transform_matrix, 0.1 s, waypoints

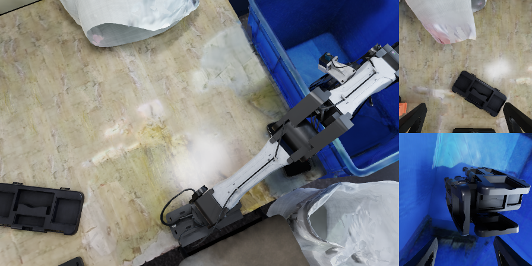R 133 -725 40, 15 -12 -98, 29 -94 16, 70. L 268 261 309, 46 0 -89, 1 -100 0, 95. Camera -5 -204 858, 24 -11 -96, -42 -91 0
right matrix: 0.944 0.295 0.146 0.133 0.313 -0.941 -0.124 -0.725 0.101 0.163 -0.981 0.040; gripper: 0.070
left matrix: 0.888 0.005 0.459 0.268 0.005 -1.000 0.001 0.261 0.459 0.002 -0.888 0.309; gripper: 0.095

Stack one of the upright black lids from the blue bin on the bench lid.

right matrix: 0.947 0.288 0.143 0.131 0.306 -0.944 -0.124 -0.728 0.099 0.161 -0.982 0.021
